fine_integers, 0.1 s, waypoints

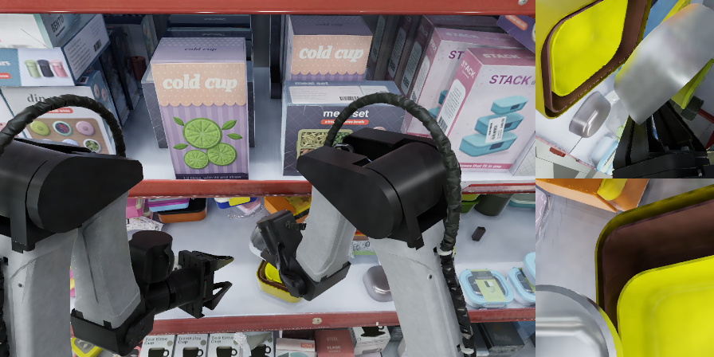R 371 -67 123, 73 1 -68, -42 -78 -47, 3. L 281 53 179, 57 -66 -49, 60 -8 80, 47. Camera -84 -9 757, 73 -3 -68, -2 -100 1
37128,-6664,12333,-25027,8788,-10799,329,28112,5259,17889,17690,11119,1778,4669

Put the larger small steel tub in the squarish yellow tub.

36456,-9580,10607,-27987,7447,-12648,20,29750,6031,18687,17660,10831,3223,4560
